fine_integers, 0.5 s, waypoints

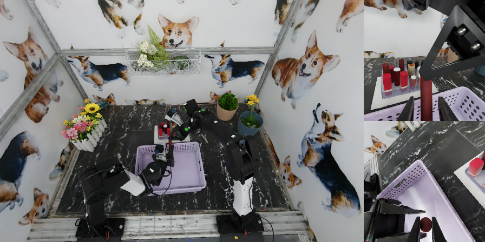R 357 -4 177, -6 76 -65, 79 -36 -50, 15. L 325 7 144, 94 -33 0, -33 -93 14, 31. Camera -129 -44 889, 64 -2 -77, -3 -100 0
35693,-417,17695,-20562,-10461,-4075,1464,32481,708,14408,19991,-1974,19510,3115

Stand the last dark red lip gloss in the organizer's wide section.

36629,-147,19010,-20493,-11000,-4810,0,29968,1786,15312,19947,-1932,19590,3144
